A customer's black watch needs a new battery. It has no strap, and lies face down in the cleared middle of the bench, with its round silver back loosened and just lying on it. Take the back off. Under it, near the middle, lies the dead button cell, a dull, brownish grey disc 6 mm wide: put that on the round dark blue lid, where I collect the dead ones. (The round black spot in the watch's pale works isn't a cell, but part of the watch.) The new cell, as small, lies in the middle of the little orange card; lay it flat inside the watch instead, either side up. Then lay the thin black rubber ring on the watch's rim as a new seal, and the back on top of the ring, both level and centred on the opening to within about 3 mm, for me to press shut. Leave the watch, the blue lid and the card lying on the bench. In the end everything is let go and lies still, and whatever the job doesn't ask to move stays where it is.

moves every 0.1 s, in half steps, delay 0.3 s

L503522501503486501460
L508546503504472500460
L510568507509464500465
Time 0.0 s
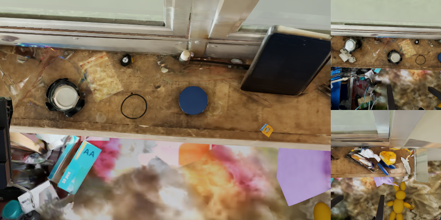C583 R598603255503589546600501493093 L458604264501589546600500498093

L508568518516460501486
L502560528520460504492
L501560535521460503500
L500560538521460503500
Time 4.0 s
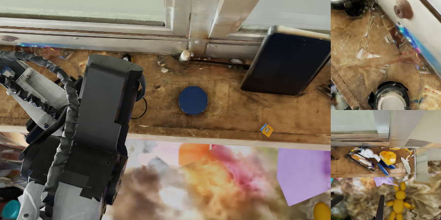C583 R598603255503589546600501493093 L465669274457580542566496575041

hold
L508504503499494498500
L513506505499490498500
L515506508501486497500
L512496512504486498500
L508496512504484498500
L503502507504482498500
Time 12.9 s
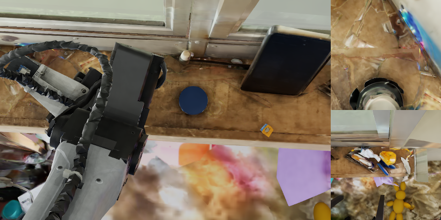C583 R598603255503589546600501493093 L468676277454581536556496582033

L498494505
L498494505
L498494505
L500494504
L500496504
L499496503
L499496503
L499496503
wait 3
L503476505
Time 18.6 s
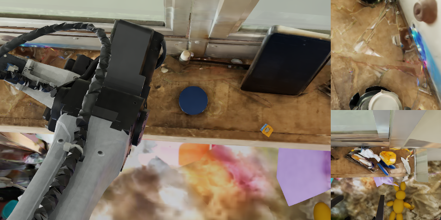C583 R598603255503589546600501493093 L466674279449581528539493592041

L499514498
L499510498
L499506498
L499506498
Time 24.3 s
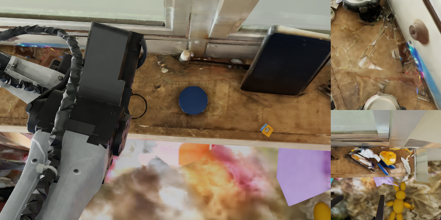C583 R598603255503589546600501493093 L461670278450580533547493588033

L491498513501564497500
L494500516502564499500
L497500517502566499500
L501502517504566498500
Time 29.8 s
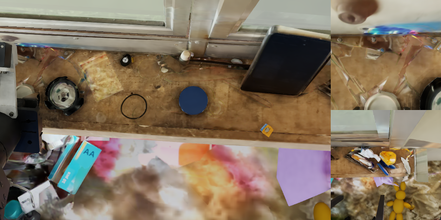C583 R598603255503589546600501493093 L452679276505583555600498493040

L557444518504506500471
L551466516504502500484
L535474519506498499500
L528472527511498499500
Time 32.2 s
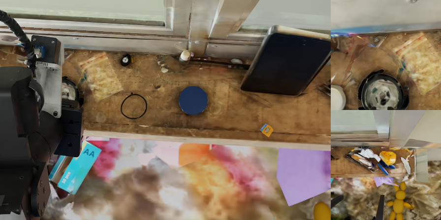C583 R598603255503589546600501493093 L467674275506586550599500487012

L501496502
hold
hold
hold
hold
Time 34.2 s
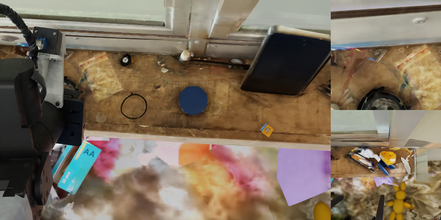C583 R598603255503589546600501493093 L467676279507585552599500487012

L501514488
L500510491
L501508493
L501506493
L500506491
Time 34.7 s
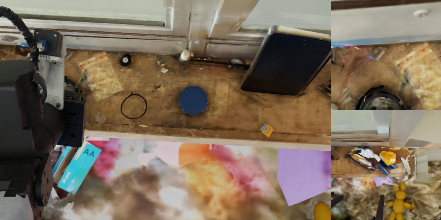C583 R598603255503589546600501493093 L467677278507585552599500487012

L500506491
L500506491
L500506491
L500506491
L500506491
L500506491496500500488
L501506493496500500488
L503506492
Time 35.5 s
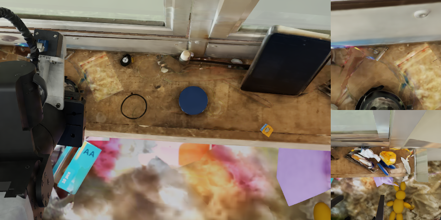C583 R598603255503589546600501493093 L467677278507585552599500487012

L501506493
L501506493
L502500499
L501492506
L502492508
L502492508
L500492509
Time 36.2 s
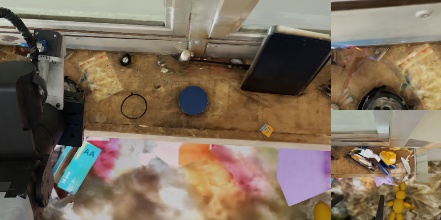C583 R598603255503589546600501493093 L467677278507585552599500488005

L501492511
L501492511
L499492512
L499492512
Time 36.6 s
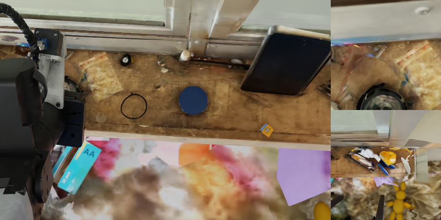C583 R598603255503589546600501493093 L467677278507586550599499487005

L501492511
L501492511
L501492511
L500492509
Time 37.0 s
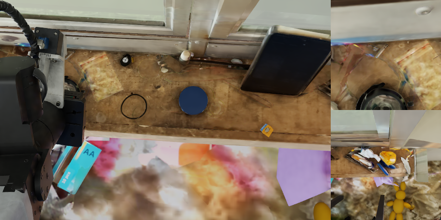C583 R598603255503589546600501493093 L467677278507587549599499487005

L500492509
L500492509
L500492509
L500494509
L500494509
L500494509
L498494510
L497494508
L499494507
L498496505
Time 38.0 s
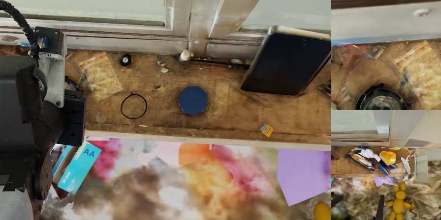C583 R598603255503589546600501493093 L467677278507587549599499487005

L497496504
hold
hold
hold
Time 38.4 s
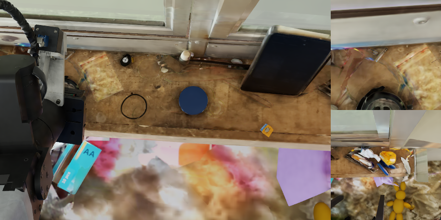C583 R598603255503589546600501493093 L467677279507586550599499487005

L502474504
L506450508503500501496
L536448501504502500496
L562456486503504501496
L572472480500504500496
L570490476498500501496
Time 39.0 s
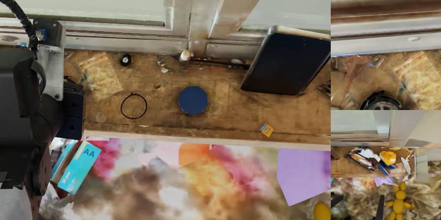C583 R598603255503589546600501493093 L468673281508585551599499487005

L568498479498498501496
L572498484501496502496
L545498488501494502496
L545498492503492501496
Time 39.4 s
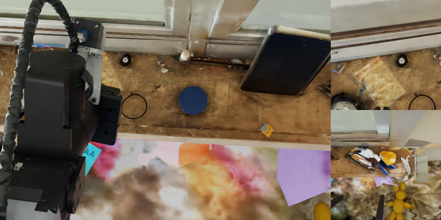C583 R598603255503589546600501493093 L482668279512584553598498480005

L551498496505494502496
L571498496505496502496
L553498500505496502496
L546504503505494502496
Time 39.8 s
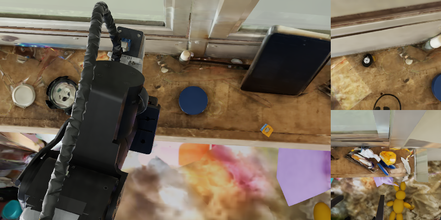C583 R598603255503589546600501493093 L493668277514584552597498478005

L539510504505494502496
L546514503505496502496
L538510502505496502496
L523512507507494501496
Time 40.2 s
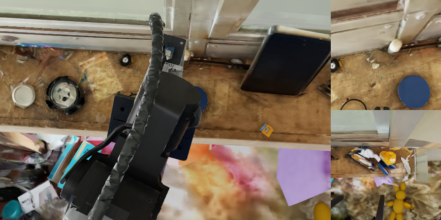C583 R598603255503589546600501493093 L504669276515583553597498475005

L513514509507494501496
L508520507507496501496
L504522505505498502496
L502522499
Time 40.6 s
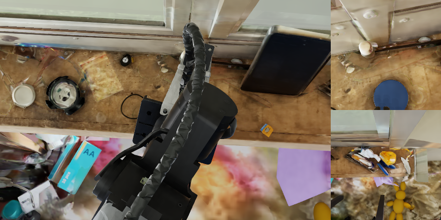C583 R598603255503589546600501493093 L512671275516582554596498474005

L496522495
L492528493503498505496
L488530493
L487532491501500506496
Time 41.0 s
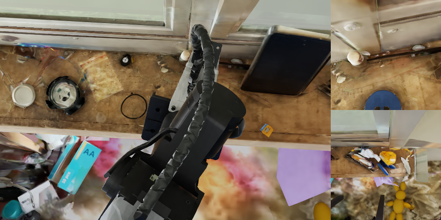C583 R598603255503589546600501493093 L514672277518581556596498473005

L487526491
L488518493
L488514493
L487516491
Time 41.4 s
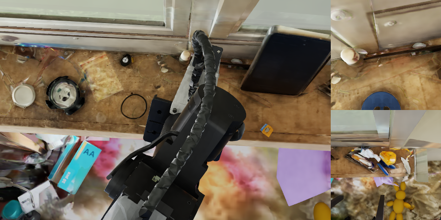C583 R598603255503589546600501493093 L514675277518580557596498473005

L487516491499500507496
L487514491498500505496
L491510495
L495504498
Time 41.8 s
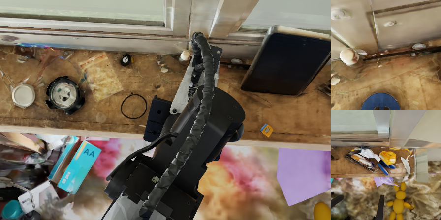C583 R598603255503589546600501493093 L514675277518580558596498473005

hold
hold
hold
L498500501500498500514
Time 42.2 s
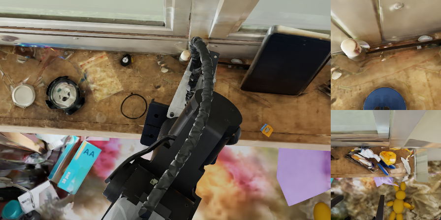C583 R598603255503589546600501493093 L513677276517580557596499473005

L500500500500498500506
hold
hold
hold
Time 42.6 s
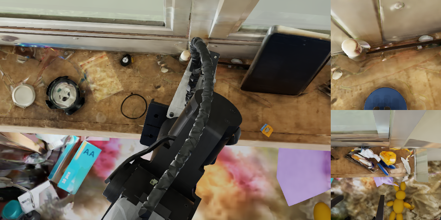C583 R598603255503589546600501493093 L513677276516580557596500473014

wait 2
L505478502500502500500
L509458505
L532446492497506499500
L556434478497510499500
L549446477499508498500
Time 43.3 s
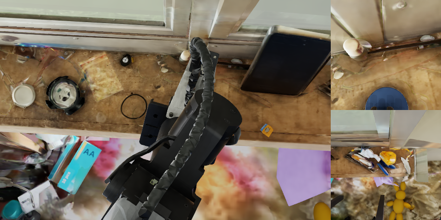C583 R598604255503589546600501493093 L512677275515581557596501473011

L551466467496506500500
L552482465495502503500
L560482468496502502500
L566488471496504500500
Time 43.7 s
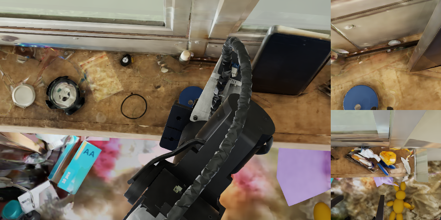C583 R598604255503589546600501493093 L520671273519581555594500467011

L549500477495502503500
L539504480495500503500
L530502484
L524502491496500502500
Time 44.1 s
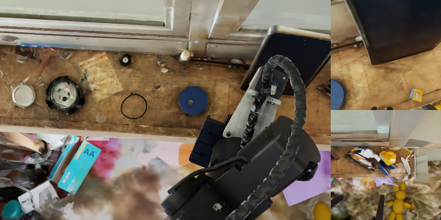C583 R598604255503589546600501493093 L531669267521582553593500463011

L520504495
L516506497498502501500
L516506497498504501500
L517504499
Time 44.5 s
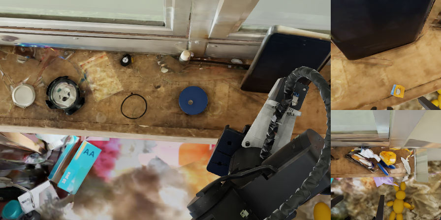C583 R598604255503589546600501493093 L535671264521584550592500461011

L516504501499504498500
L517504503499506498500
L515502504498506496500
L515498504
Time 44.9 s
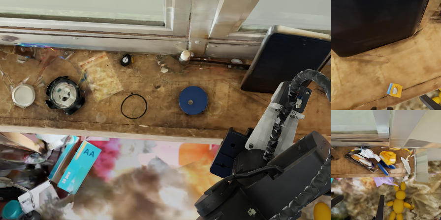C583 R598604255503589546600501493093 L536674263519585549592502461011

L512494503
L512492503
L511492504
L511492504
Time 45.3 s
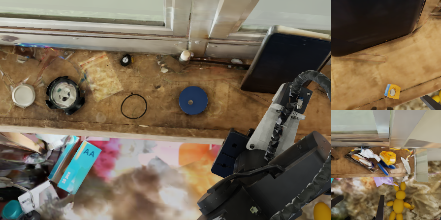C583 R598604255503589546600501493093 L537676263520586548592501460011

L511492504
L511492504
L508494503
L504496503
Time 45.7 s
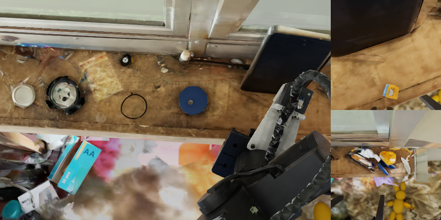C583 R598604255503589546600501493093 L537675263521586547591501459011

hold
hold
hold
hold
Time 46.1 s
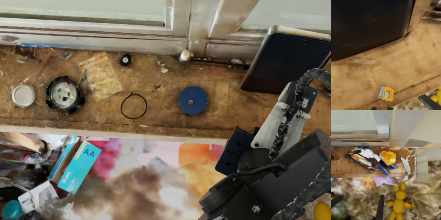C583 R598604255503589546600501493093 L539675263522585547591500458011

hold
L506502508
L512502516
L515506517502498499500
L509510514
L502516508
L501518506
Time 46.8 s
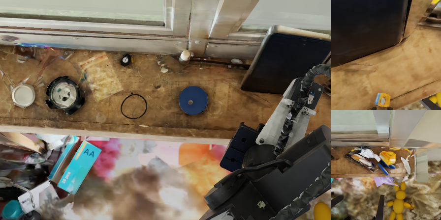C583 R598604255503589546600501493093 L541674265523585548590500457011

L501512506
L498512505
L495514503
L490518498
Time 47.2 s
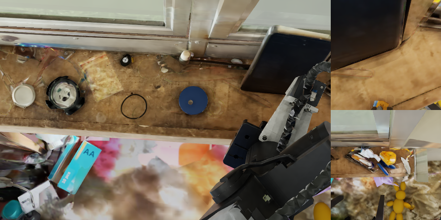C583 R598604255503589546600501493093 L541677265522585547590500457011

L484522494499498503500
L484522494
L487518495
L487514495
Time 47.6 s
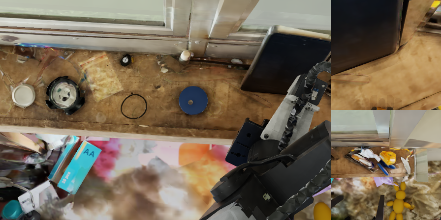C583 R598604255503589546600501493093 L542678266524584548590499457011

L487512495
L487512495
L487512495
L487512495
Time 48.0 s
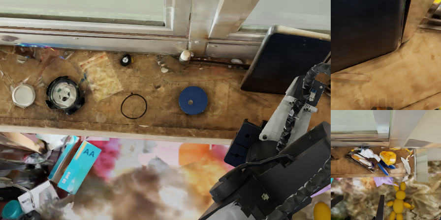C583 R598604255503589546600501493093 L542679266523585548590499457011

L487510495
L487510495
L486510493496498506500
L495502498496500506500
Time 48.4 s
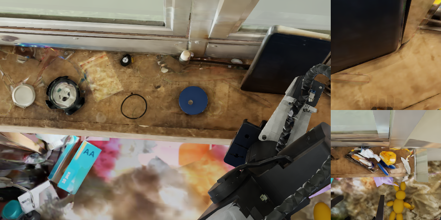C583 R598604255503589546600501493093 L542679266524584549591499458011

L505492502496500506500
L505492502495500504500
L504492503
L505492502
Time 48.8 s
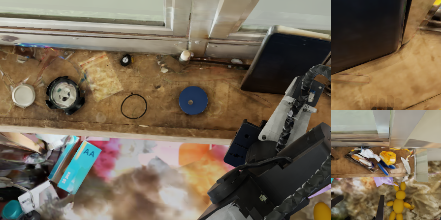C583 R598604255503589546600501493093 L542679266524584549591499458011

L506492504
L506492504
L506492504
L506492504
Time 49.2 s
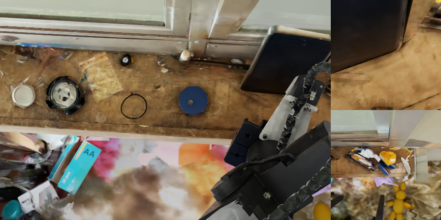C583 R598604255503589546600501493093 L542679266522585548591500458011

L509494505
L510494507
L510492507
L509494505
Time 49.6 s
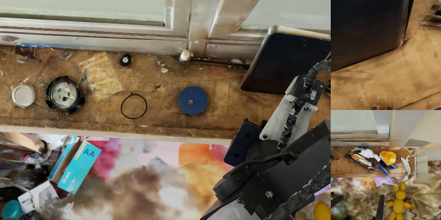C583 R598604255503589546600501493093 L541679266521586546591501458011

L506494504
L506494504
L506494504
L506494504
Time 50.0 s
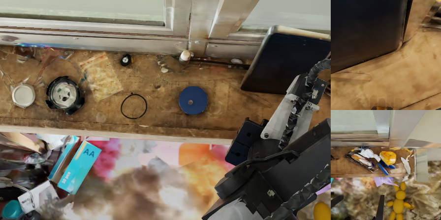C583 R598604255503589546600501493093 L542678266521586547591501458011

L504496503
L504496503
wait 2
L504482503
L504464505504498498500
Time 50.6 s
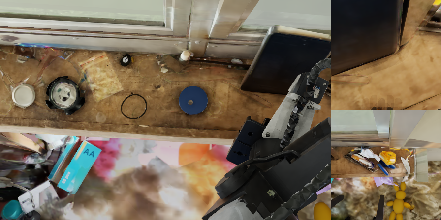C583 R598604255503589546600501493093 L543678266522585547590500457011

L496466497
L483476488501500502500
L476484482
L470494479
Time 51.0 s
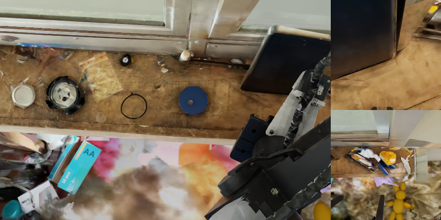C583 R598604255503589546600501493093 L544676267523585548590499457011

L467502476496498506500
L470508479496498506500
L474510483
L477508484
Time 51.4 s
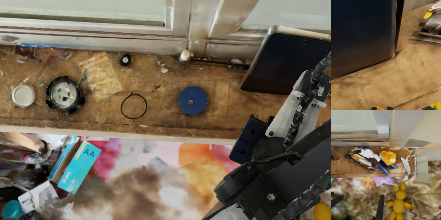C583 R598604255503589546600501493093 L543673267524584549590499457011

L482504489
L486498493
L489496494
L489496494
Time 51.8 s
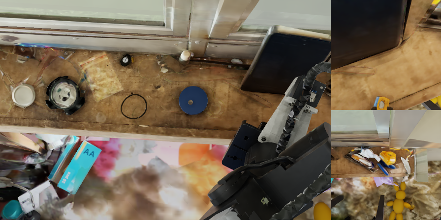C583 R598604255503589546600501493093 L541675265522585547590500457011

L489496494
L491494495
L495496498
L496498500
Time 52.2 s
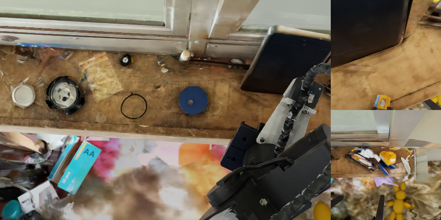C583 R598604255503589546600501493093 L540675264522585547590500457011

L495502498
L495502498
L496502500
hold
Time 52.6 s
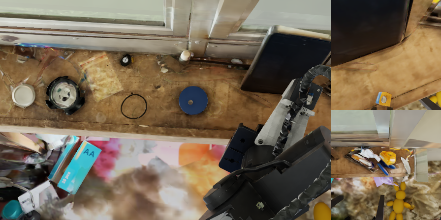C583 R598604255503589546600501493093 L540674264522585548591500458011

hold
L502504504502500499500
L506508508
L506514508
L507520510
L506520508
L503528507
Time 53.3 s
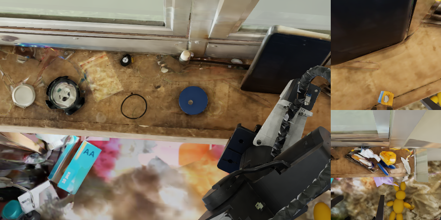C583 R598604255503589546600501493093 L539675264522585548591500458011

L502532504
L498534501
L497534499497502504500
L498528501
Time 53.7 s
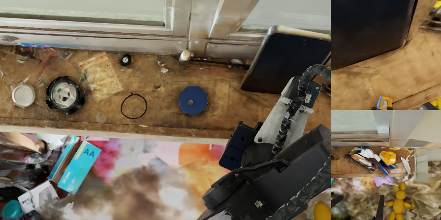C583 R598604255503589546600501493093 L540675265523584549591499459011

L501522502
L503520501
L502520499
L502520499
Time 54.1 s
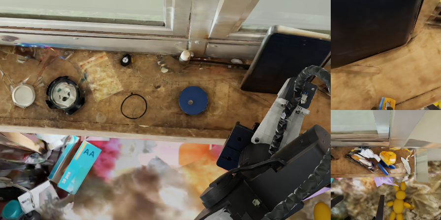C583 R598604255503589546600501493093 L539677265522584549591500459011

L502520499
L502518499
L502510499
L502504499
L502504499
